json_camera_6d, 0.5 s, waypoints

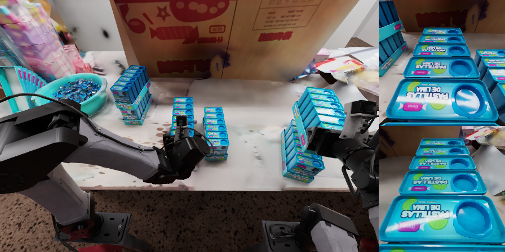R 397 21 459, 24 -36 90, 97 17 -19, 81. L -24 25 591, -1 -54 84, 100 -1 0, 81. Camera 564, -3 -67 -74
{"right": {"position": [0.397, 0.021, 0.459], "rotation": [0.086, -0.916, -0.392, 0.967, 0.171, -0.187], "gripper": 0.081}, "left": {"position": [-0.024, 0.025, 0.591], "rotation": [-0.007, -0.843, -0.539, 1.000, -0.011, 0.004], "gripper": 0.081}}

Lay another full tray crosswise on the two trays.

{"right": {"position": [0.398, 0.021, 0.459], "rotation": [0.088, -0.912, -0.400, 0.967, 0.175, -0.186], "gripper": 0.062}, "left": {"position": [-0.007, 0.057, 0.621], "rotation": [-0.015, -0.881, -0.473, 0.999, 0.006, -0.043], "gripper": 0.063}}
